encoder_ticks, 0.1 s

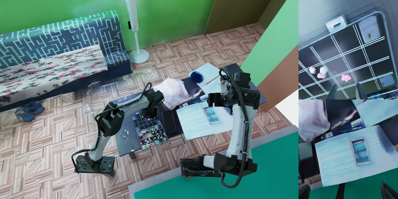R joints -12 78 99 -84 -6 -11, 277 -349 310, 47 1 -88, 2 -100 0, 92. L joints -45 129 103 -64 1 -42, 305 3 33, 0 -1 -100, -5 -100 1, 23. Camera -142 -20 993, 52 2 -85, 3 -100 -1
1910,2933,3176,1087,1979,1918,92,1537,3515,3223,1314,2058,1570,23

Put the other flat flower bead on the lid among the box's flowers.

1910,2933,3176,1087,1979,1918,92,1537,3516,3217,1318,2057,1570,24
